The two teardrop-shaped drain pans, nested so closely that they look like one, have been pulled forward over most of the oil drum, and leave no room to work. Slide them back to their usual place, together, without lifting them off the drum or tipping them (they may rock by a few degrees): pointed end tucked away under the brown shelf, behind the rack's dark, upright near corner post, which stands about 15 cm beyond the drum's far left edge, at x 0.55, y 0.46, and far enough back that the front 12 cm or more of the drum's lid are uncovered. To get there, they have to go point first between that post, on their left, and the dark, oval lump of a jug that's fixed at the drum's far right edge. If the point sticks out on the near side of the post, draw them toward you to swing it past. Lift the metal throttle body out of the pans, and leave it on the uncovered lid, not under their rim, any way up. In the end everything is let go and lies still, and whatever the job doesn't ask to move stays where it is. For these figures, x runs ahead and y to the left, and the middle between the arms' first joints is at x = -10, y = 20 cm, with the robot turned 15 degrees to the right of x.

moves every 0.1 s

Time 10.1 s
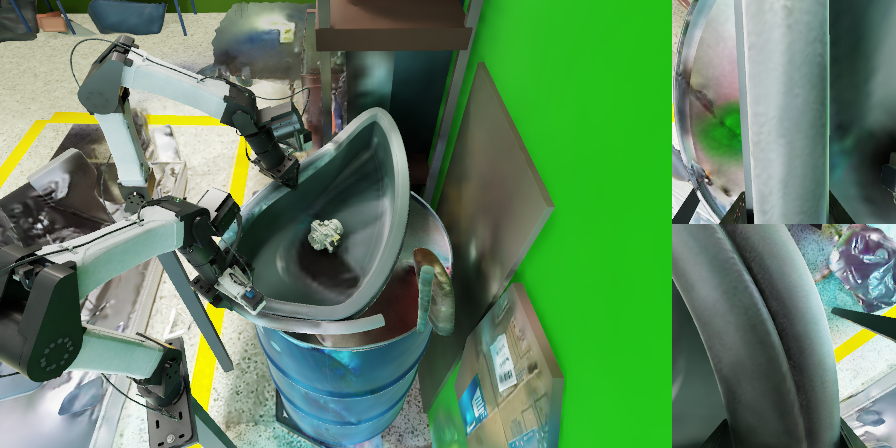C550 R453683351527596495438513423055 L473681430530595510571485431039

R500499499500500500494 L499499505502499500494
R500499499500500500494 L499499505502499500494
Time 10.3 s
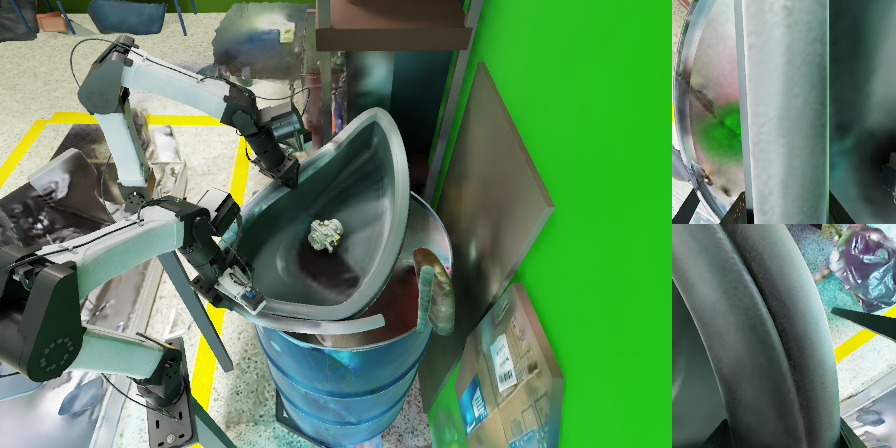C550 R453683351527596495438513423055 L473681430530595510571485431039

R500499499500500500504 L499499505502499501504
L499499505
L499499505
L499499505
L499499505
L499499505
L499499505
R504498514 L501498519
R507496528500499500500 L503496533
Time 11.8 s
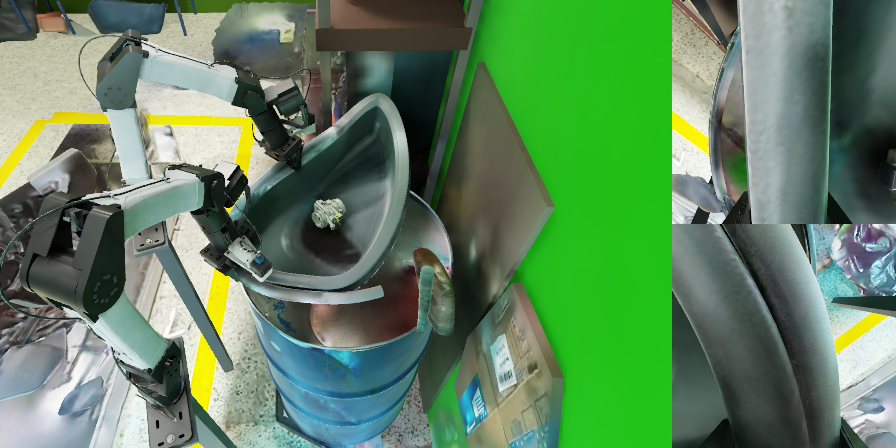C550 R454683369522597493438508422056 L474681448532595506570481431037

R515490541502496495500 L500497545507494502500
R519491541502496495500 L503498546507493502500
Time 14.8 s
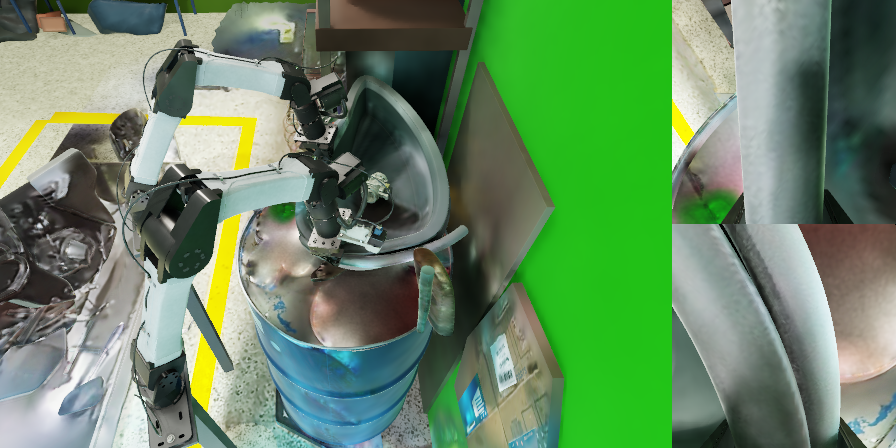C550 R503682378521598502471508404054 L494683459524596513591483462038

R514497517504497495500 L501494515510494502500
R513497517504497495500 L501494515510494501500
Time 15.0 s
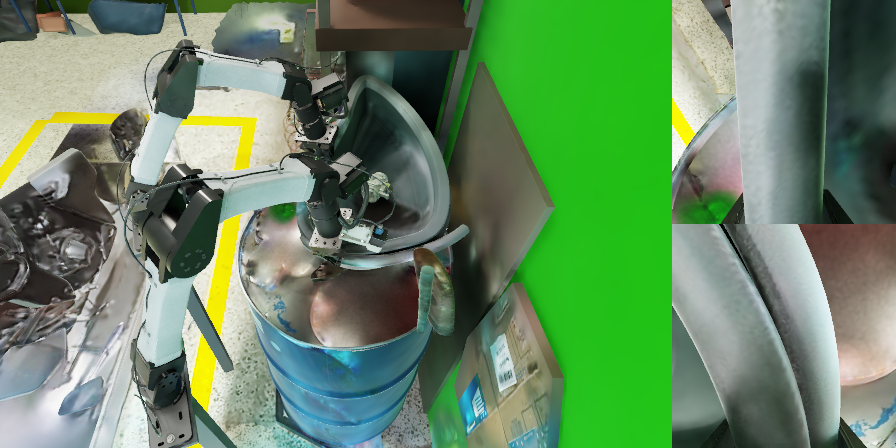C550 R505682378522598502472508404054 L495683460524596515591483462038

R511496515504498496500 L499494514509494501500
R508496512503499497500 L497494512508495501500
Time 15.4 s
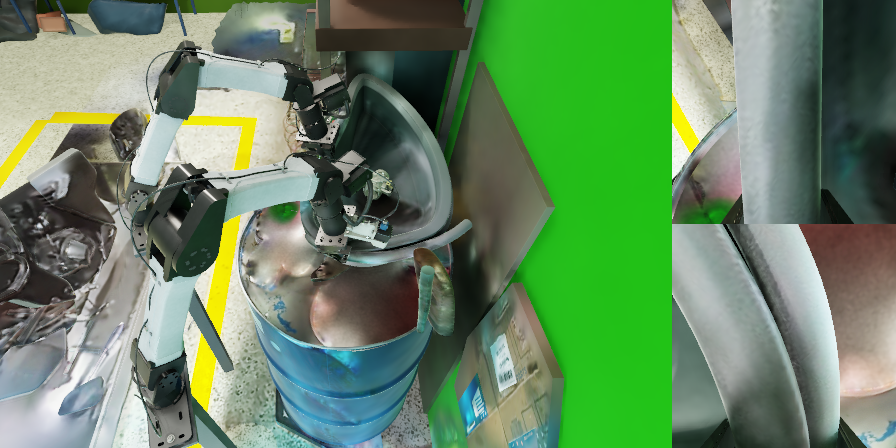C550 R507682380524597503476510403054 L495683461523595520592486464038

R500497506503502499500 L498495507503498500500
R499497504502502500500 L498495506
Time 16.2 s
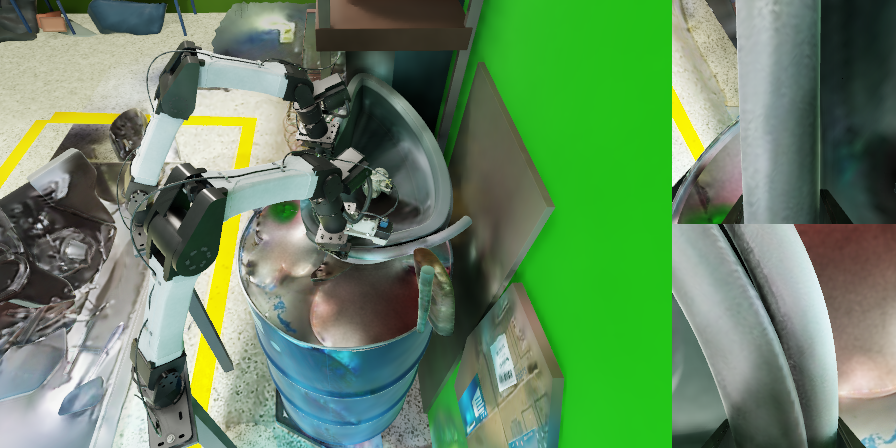C550 R508682382526596506474513404061 L494682464521595525593489466045

R500500500500501500534 L500500500500500499532
R493483495498498501523 L498485490498503499540
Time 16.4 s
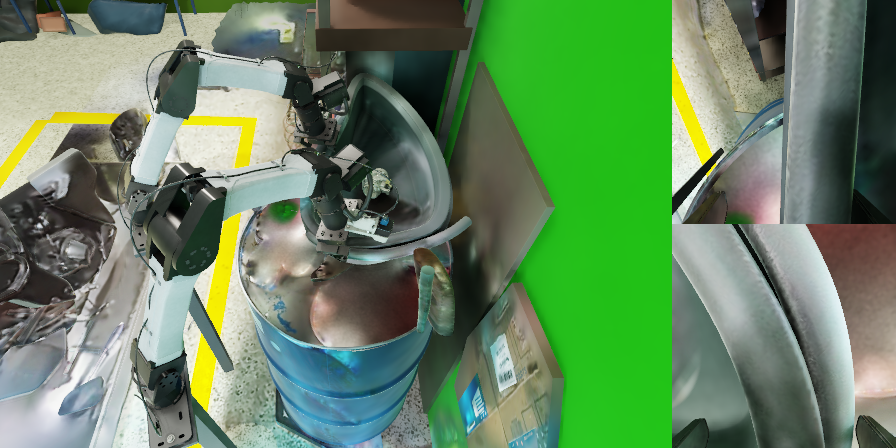C550 R508681384527596508473515405086 L493682467518594529595492469068

R487467490496497502506 L499469475494506498524
R485459484496497501500 L505466471494513495511
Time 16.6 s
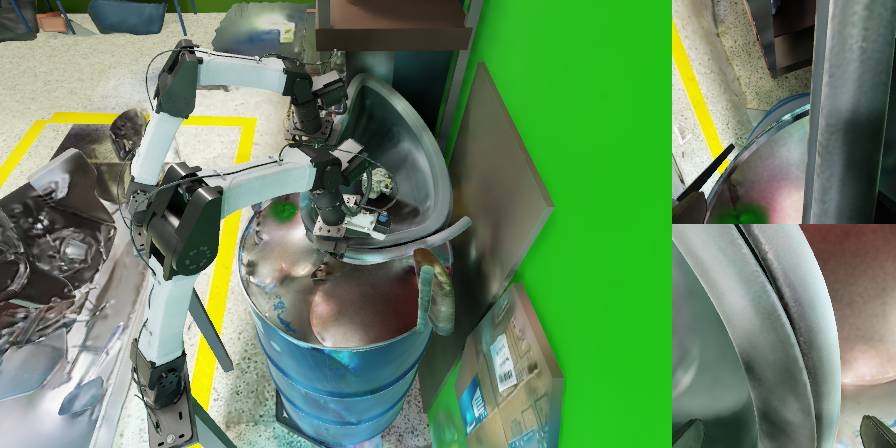C550 R506676383524597506472513405091 L489679467512594530596497471091

R487454481498497499500 L513467472495518491500
R487452476499497498500 L513476472494523492500
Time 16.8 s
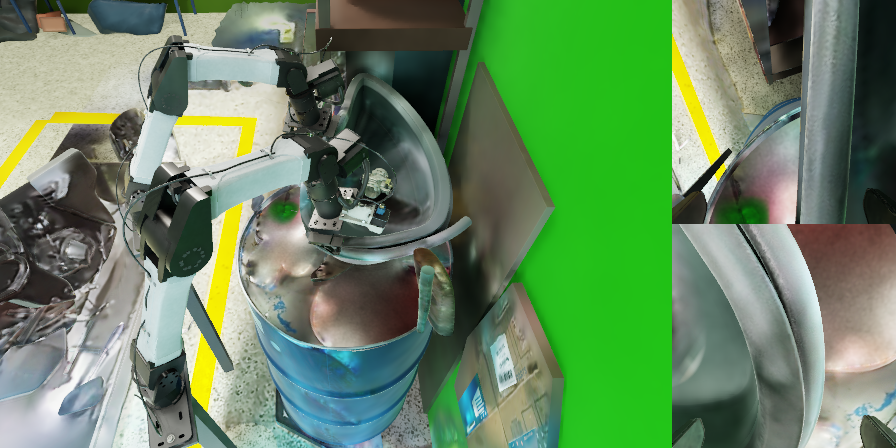C550 R504669382524597506472513405091 L489673467517593532594494468092

R491465480499497498500 L513490472493521494500
R493472472498497498500 L514496469493523496500
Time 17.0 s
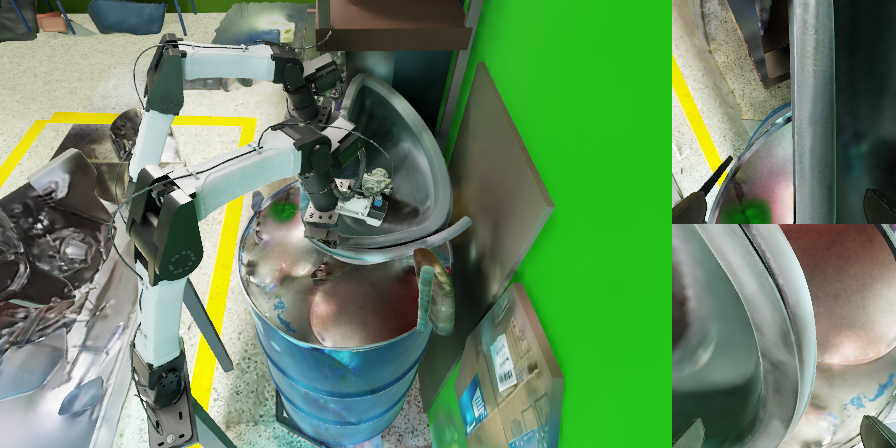C550 R503663381526596508472515405091 L490670468520592533593494463092

R492477462496497500500 L513498467492525496500
R492476452495497501500 L512497465492528497500
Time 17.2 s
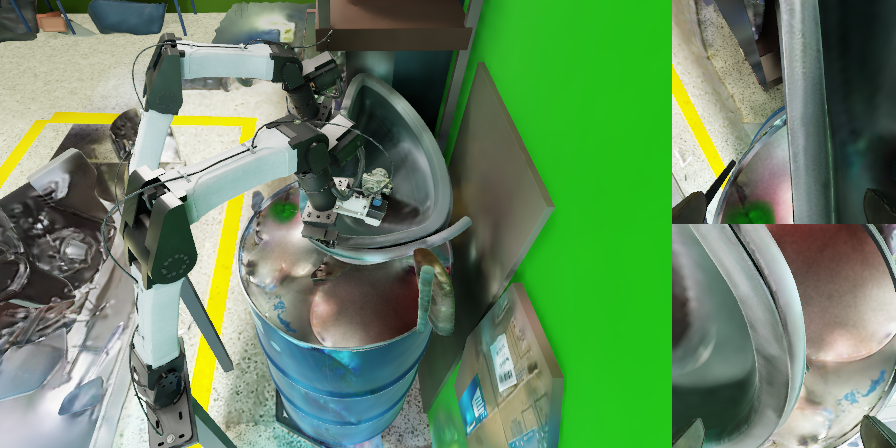C550 R503659377526596508471516405091 L490669467522592533590494457092

R493482460496496500500 L511498465491525497500
R492484460496495501500 L513499464491525497500
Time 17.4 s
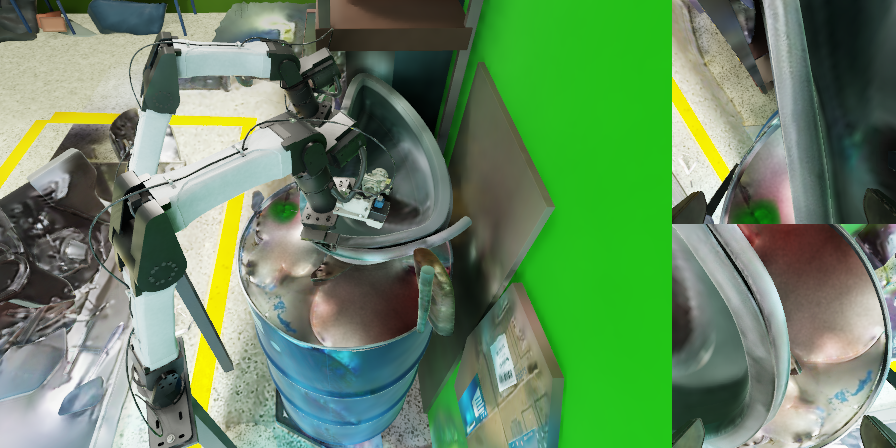C550 R503654372528595509471518406091 L490667467524592532587495451092

R488488456494494503500 L515501463491527497500
R487488450494495503500 L517500462491529496500
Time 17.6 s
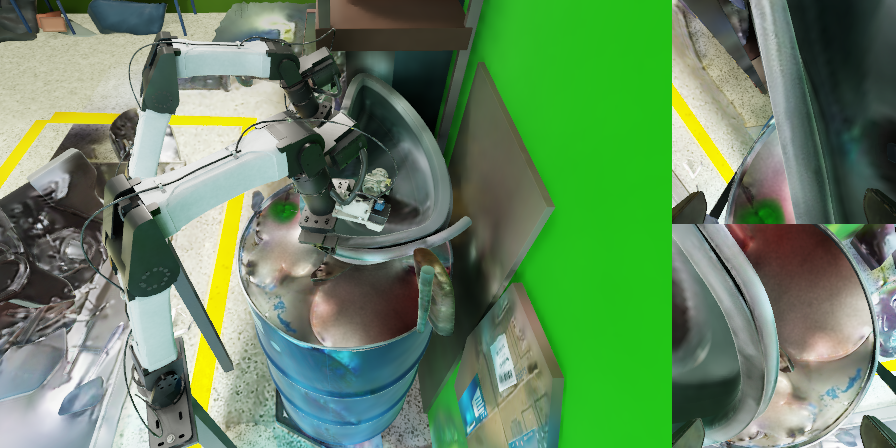C550 R503651367528596509471518406091 L491667466525592531583495445092

R488484448494495502500 L520500461492532495500
R486484448494494503500 L522500460492534495500
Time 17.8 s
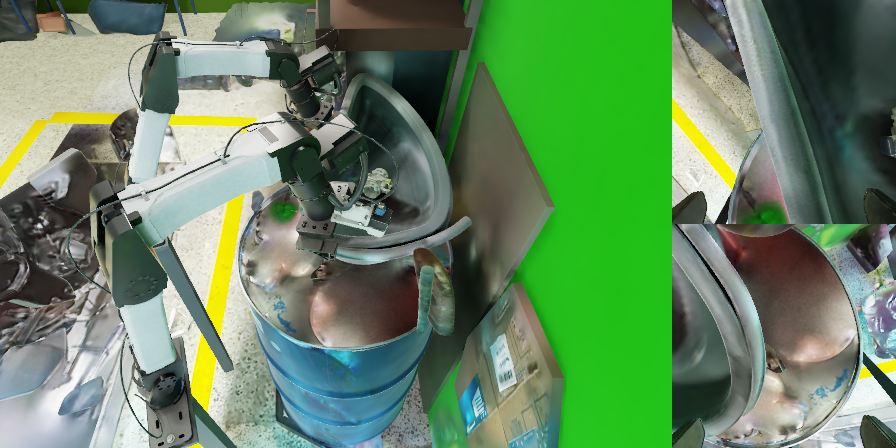C550 R502647361528596509470518406091 L493666466529591529578495438092

R487492458494494503500 L519501461492531496500
R490498473495493503500 L521504461492532497500
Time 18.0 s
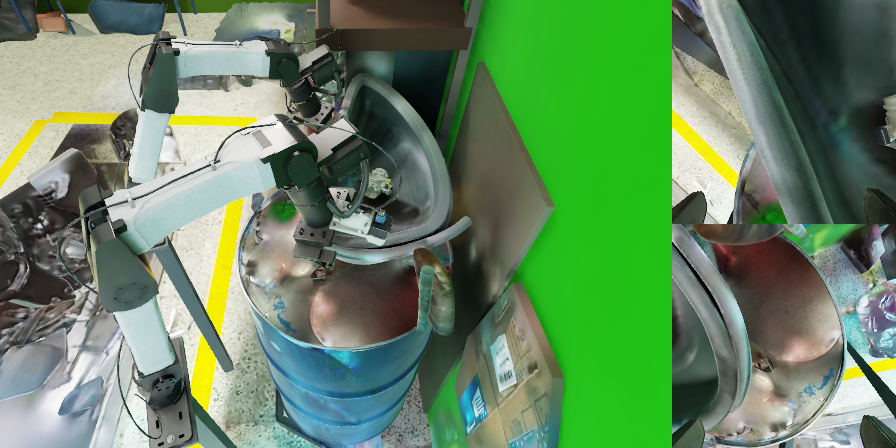C550 R502645356528596508470517406091 L494666465530591527574496432092

R490503484495493503500 L525505461493535496500
R490506487495494503500 L529505461493538495500
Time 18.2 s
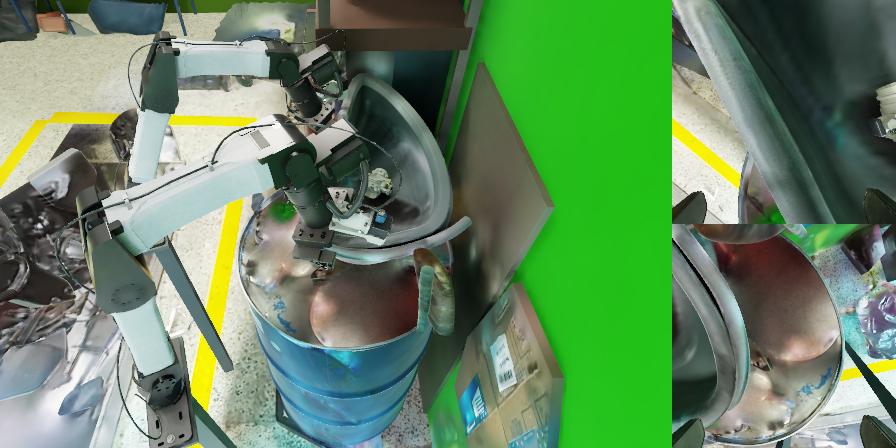C550 R502644355528596509472517406091 L495666464533591524565497424092

R491505487495495503500 L532507460493540495500
R491505486495496503500 L534510460494541495500
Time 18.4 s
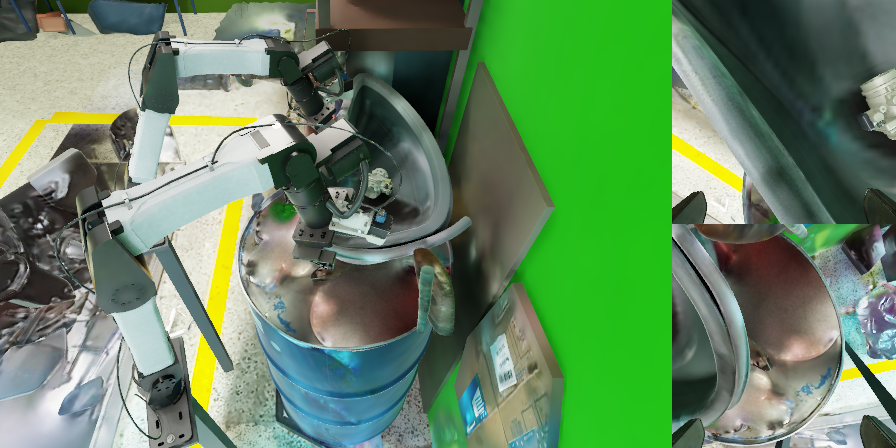C550 R501644355528596509472517405091 L498664463537590522555498416092

R491505486495496503500 L534516460493541496500
R493505488496497502500 L532519460493541497500
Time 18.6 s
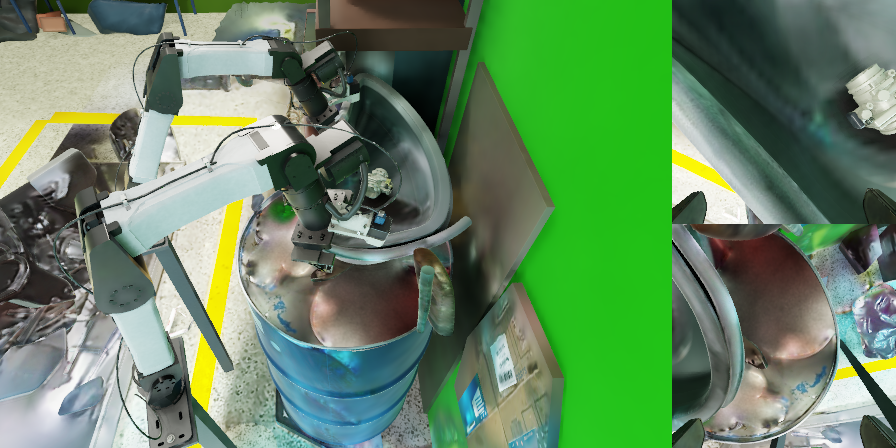C550 R501644354527596508473515405091 L501665462540590518543499410092

R494505492497497502500 L531518460493541497500
R497505495497498502500 L531515460493541496500
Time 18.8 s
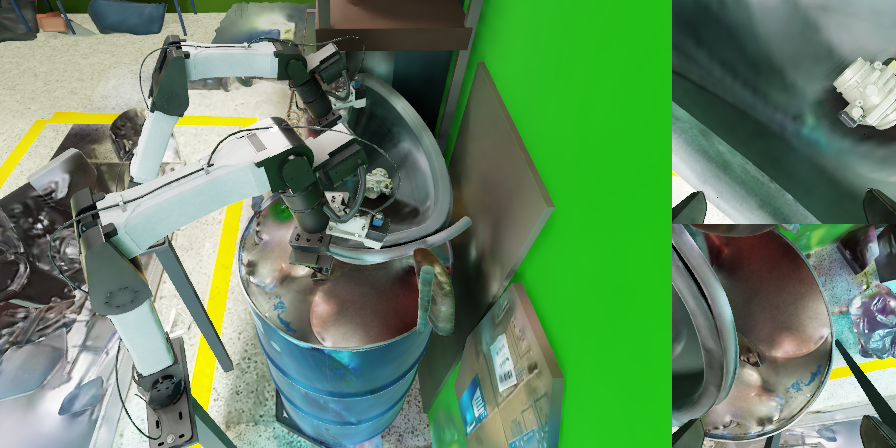C550 R500644353526596507475514404091 L504666461541590514530501405092

R499504497 L530514460493541495500
R500503498 L529515460493541496500
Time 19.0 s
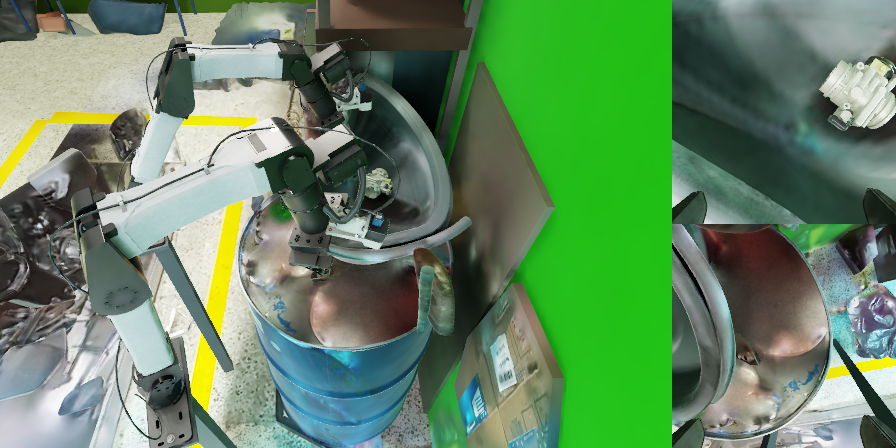C550 R499644352525596507476513404091 L507667460543590511520502402092

R500503498 L527516460493541496500
R500502499 L522514463492533496500
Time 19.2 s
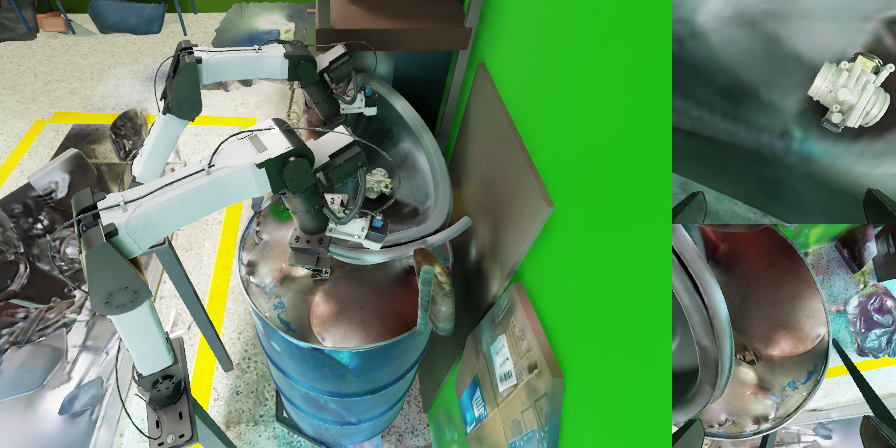C550 R499645352525597507476513404091 L510668459544590505504504400092

L520513463492532496500
L520511464491531496500
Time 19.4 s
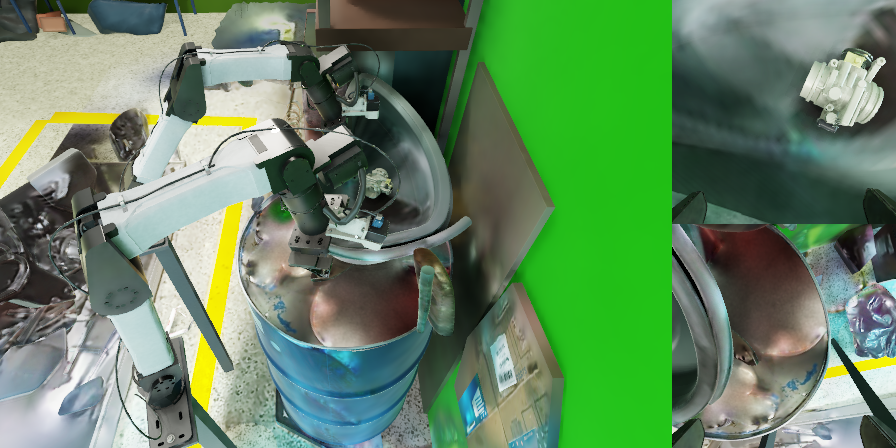C550 R499645352525597506476512404091 L511668458544590502495505400092

L522512464491530496500
L518513466490525496500
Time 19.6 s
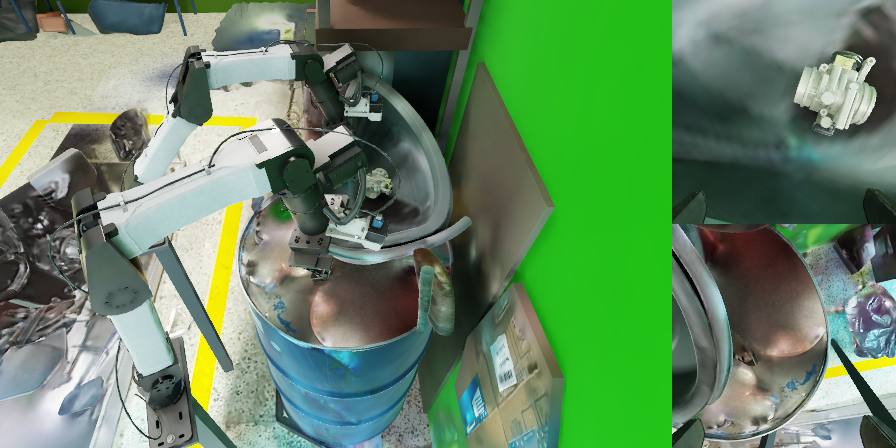C550 R499645352525597506476512404091 L513668457544590500489505401092

L517513466490524496500
L516512466490525496500
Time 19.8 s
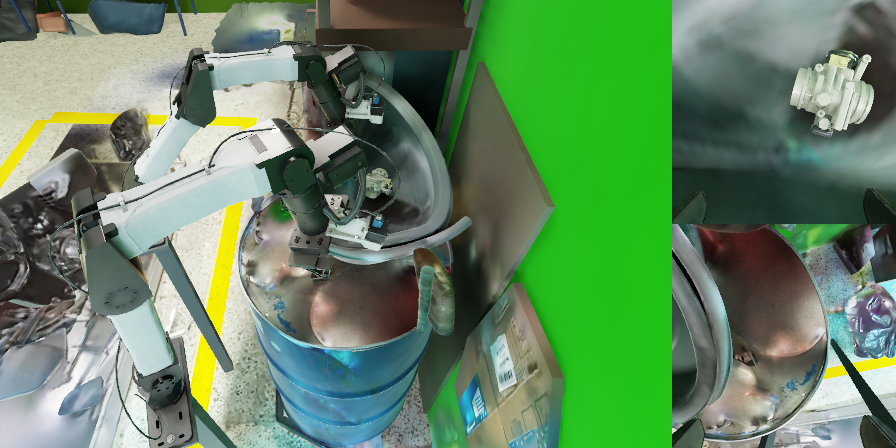C550 R499645352525597506476512404091 L514669457543590498483506402092

L518511466490526495500
L518513465490526496500
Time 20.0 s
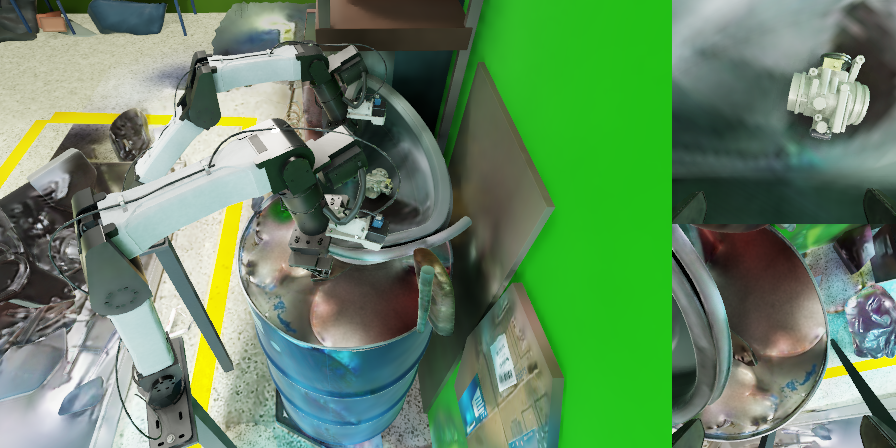C550 R499645352525597506476512404091 L515669457543590496477507403092

L516512466490522496500
L514511468489518496500
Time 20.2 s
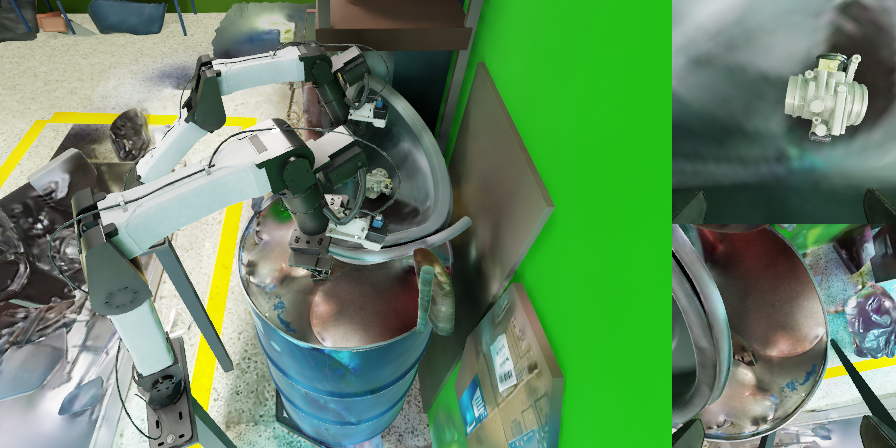C550 R499645352525597506476512404091 L517670456542590494471507405092

L511510468488515496500
L511509468488514496500
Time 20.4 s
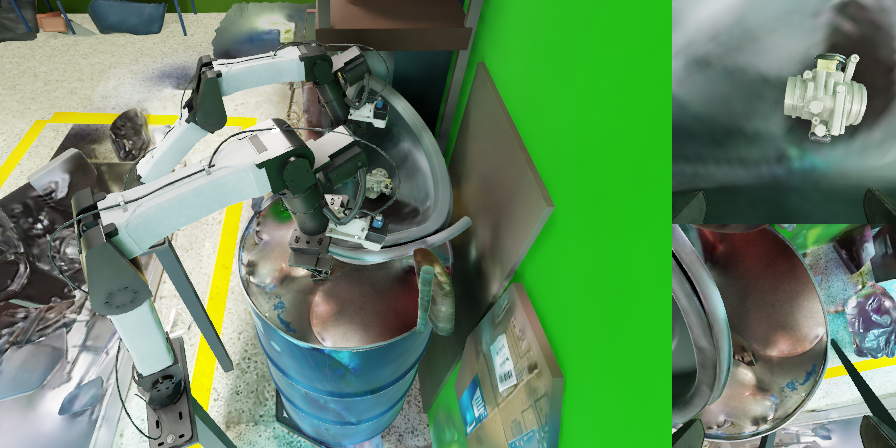C550 R499645352525597506476512404091 L517670456542590494470508405092

L510510468488513496500
L510510468488513496500
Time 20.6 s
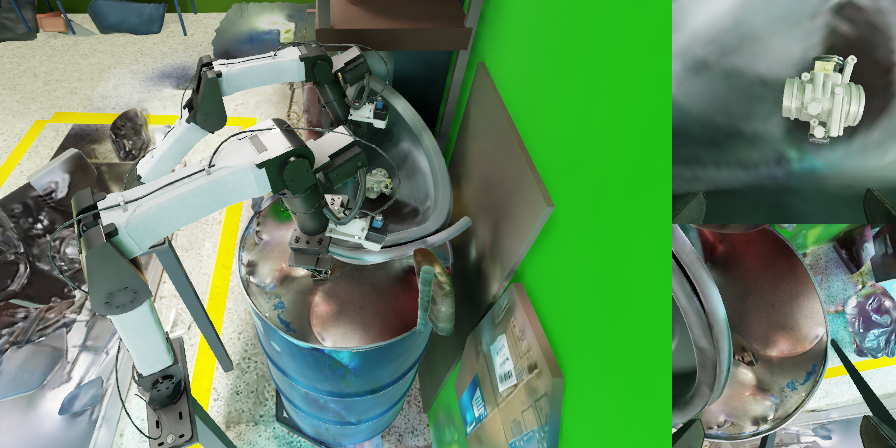C550 R499645352525597506475512404091 L517670456544590492468508406092

L509510470488512497500
L505511472488510499500
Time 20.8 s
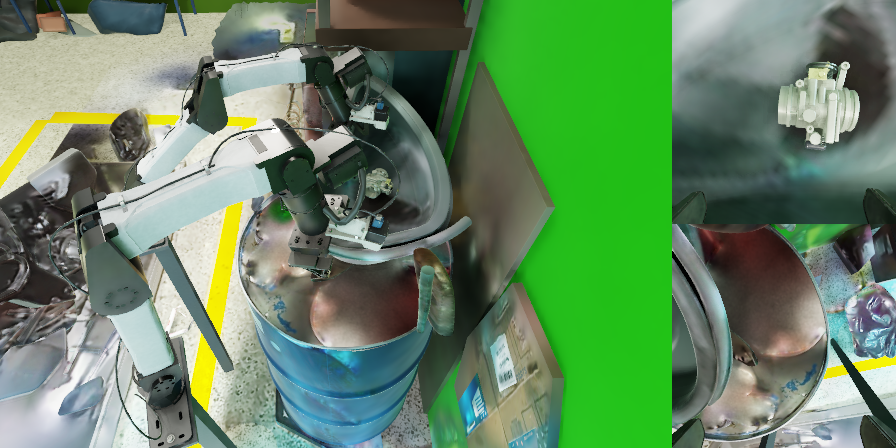C550 R499645352525597506475512404091 L518671454544589489464506407092

L504508477490507499500
L503500480492505498500
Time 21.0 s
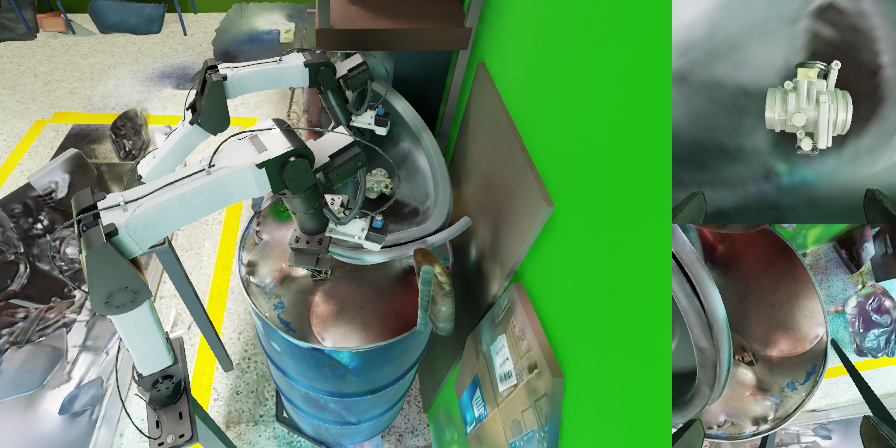C550 R499645352525597506475512404091 L518673453543589486462503407092

L502495484494504498500
L501495490495502498500
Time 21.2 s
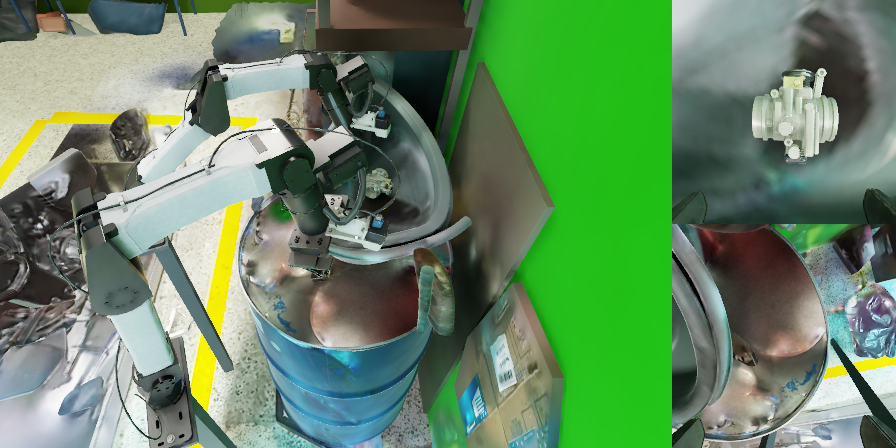C550 R499645352525597506475512404091 L519674450543588482460500408092

L500494496497501498500
L499496499
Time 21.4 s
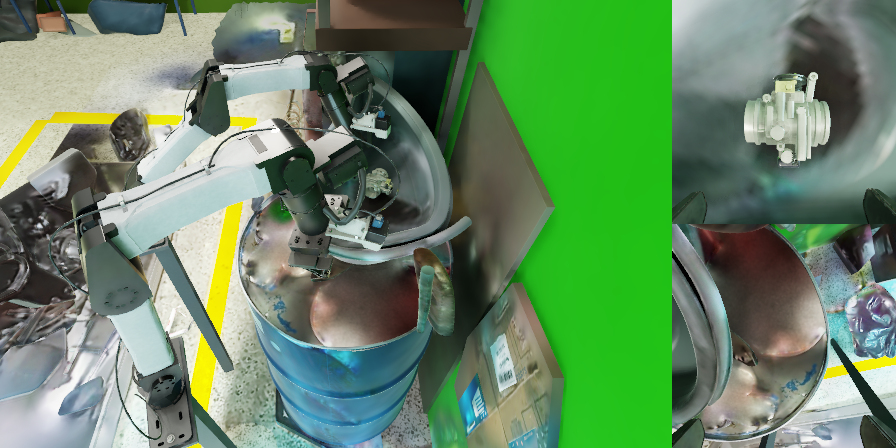C550 R499645352525597506475512404091 L519674449543588479459498409092

L500494501
L500493503
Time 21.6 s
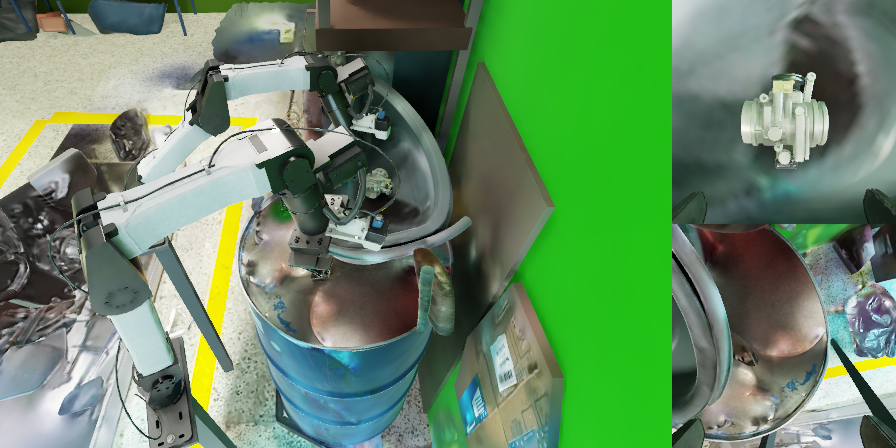C550 R499645352525597506475512404091 L519674448543588478459497409092

L500492503
L500492502
L500492501
L500493501
L500493501
L500494501
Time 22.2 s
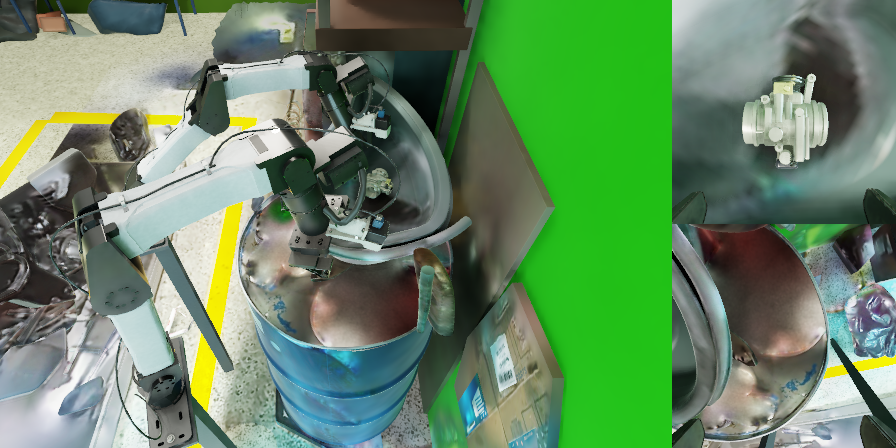C550 R499645352525597506475512404091 L519674448543587478459498409092

L500496501
hold
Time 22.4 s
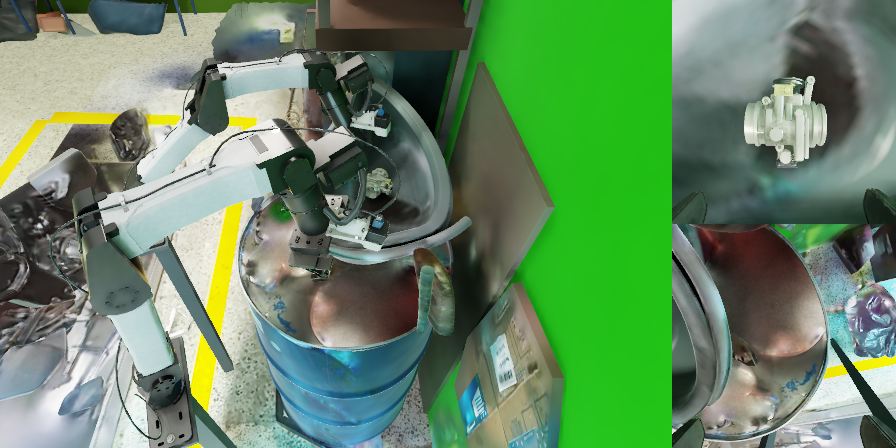C550 R499645352525597506475512404091 L519672448544587478459498409092

hold
hold
L507514497
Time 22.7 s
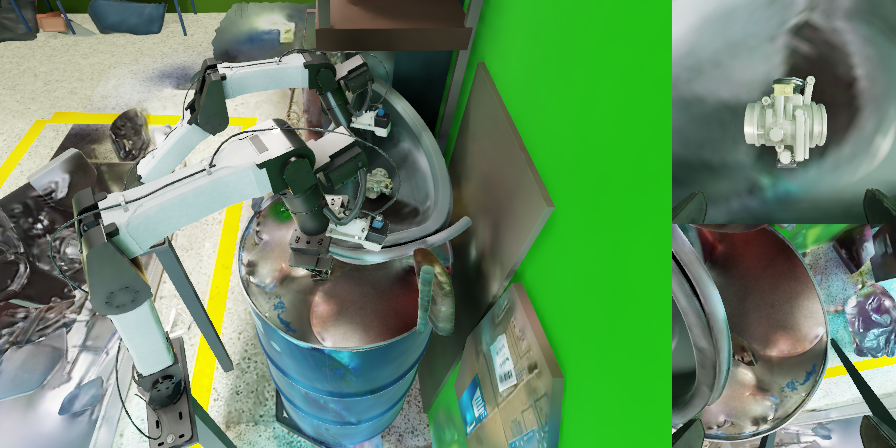C550 R499645352525597506475512404091 L520672448545587479459499409092

L513526493
L513534492
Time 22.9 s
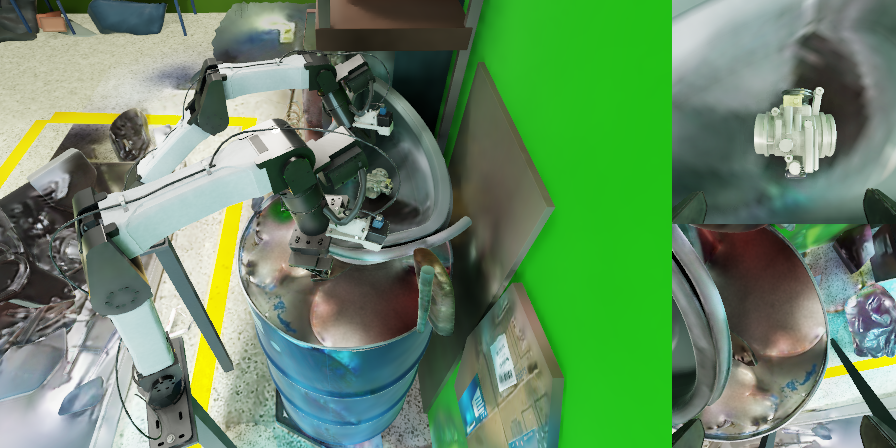C550 R499645352525597506475512404091 L522672449548585480459502409092

L512543488499499505500
L511549489499499507500
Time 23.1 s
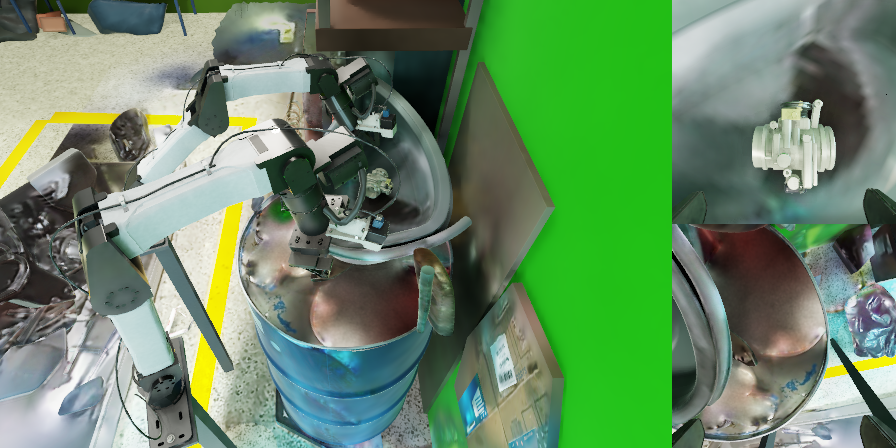C550 R499645352525597506475512404091 L524672447550584480458503409092

L510555492498499508500
L509552495499498507500
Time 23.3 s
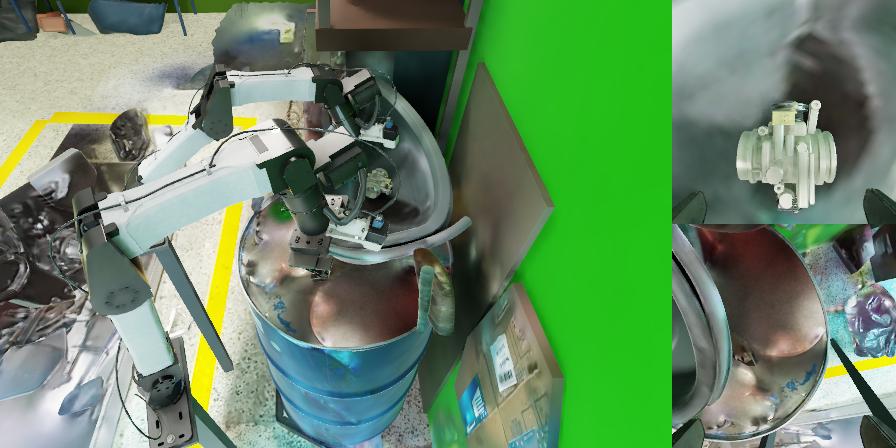C550 R499645352525597506475512404091 L525678445547586479458501409092

L510540497499498505500
L509531497499499504500
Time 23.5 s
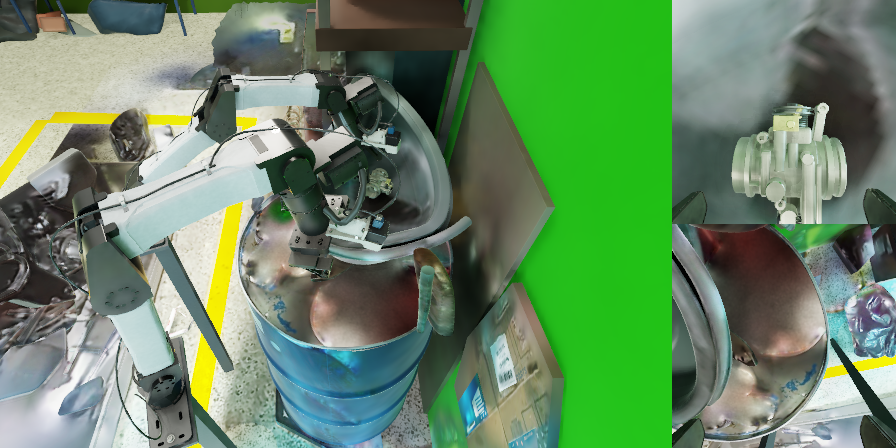C550 R499645352525597506475512404091 L527682445546586480458501409092

L508530496499499503500
L505531496499499504500
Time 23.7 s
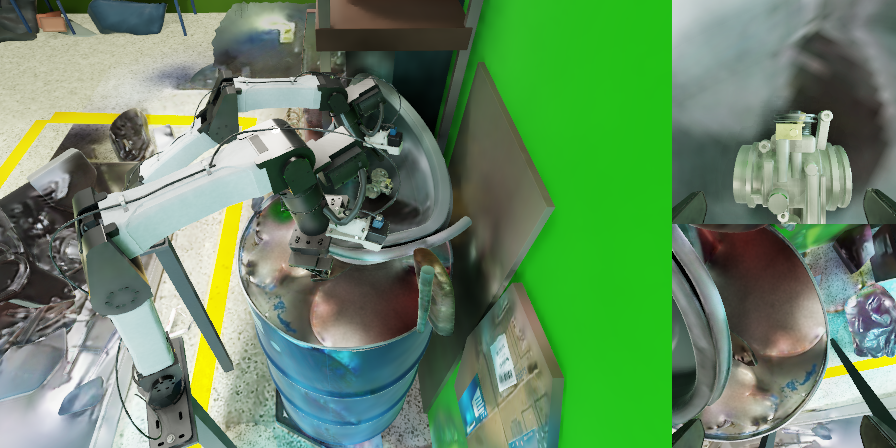C550 R499645352525597506475512404091 L529683445548586480459502409092

L504532496499499505500
L503536496499499506500
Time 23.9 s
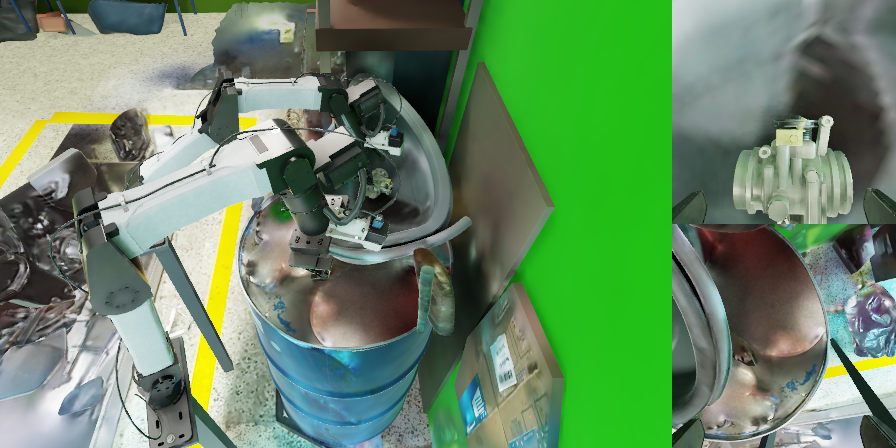C550 R499645352525597506475512404091 L529683444548585480459502409092

L504536496499499505500
L503531497499499505493
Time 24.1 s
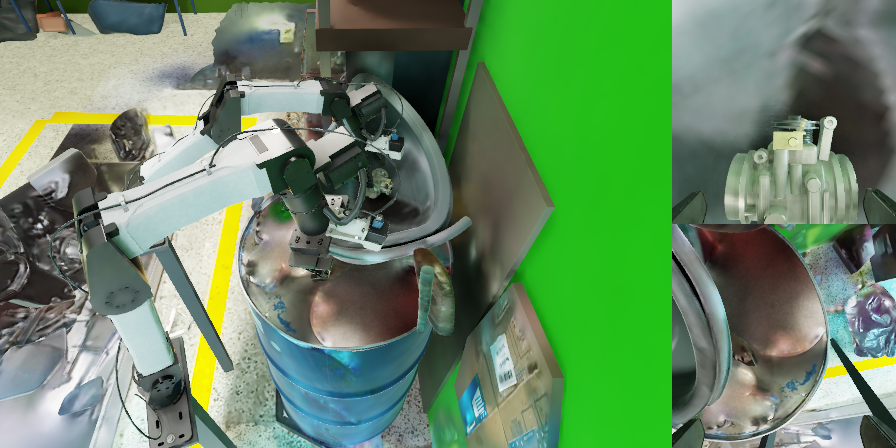C550 R499645352525597506475512404091 L529686444547586480459501409090

L503525497499499504493
L502524498499499504486
